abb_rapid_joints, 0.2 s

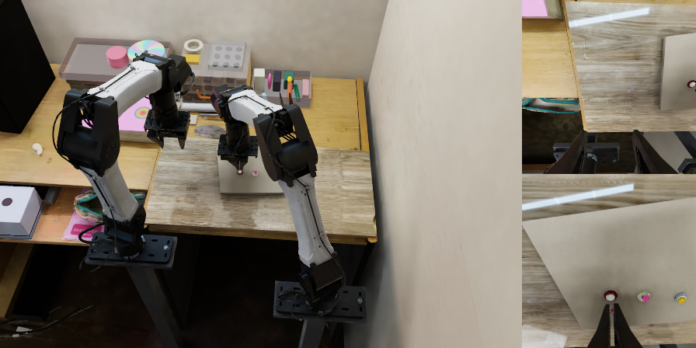R joints 32 125 98 -63 0 32, 302 53 47, 1 -1 -100, 20 -98 1, 6. L joints -17 88 69 -73 0 -17, 256 217 134, -1 0 -100, 21 -98 0, 50. Camera -445 -221 1056, 58 17 -80, 28 -96 0
T_ROB_R: MoveAbsJ [31.8,125.4,98.3,-63.0,0.5,31.8], vmax, fine, tool0;
T_ROB_R: g_MoveTo 5.9;
T_ROB_L: MoveAbsJ [-16.6,87.5,69.2,-72.6,0.0,-16.6], vmax, fine, tool0;
T_ROB_L: g_MoveTo 50.2;

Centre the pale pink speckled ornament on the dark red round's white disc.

T_ROB_R: MoveAbsJ [32.0,126.2,96.9,-61.0,0.4,31.8], vmax, fine, tool0;
T_ROB_R: g_MoveTo 0.0;
T_ROB_L: g_MoveTo 50.4;
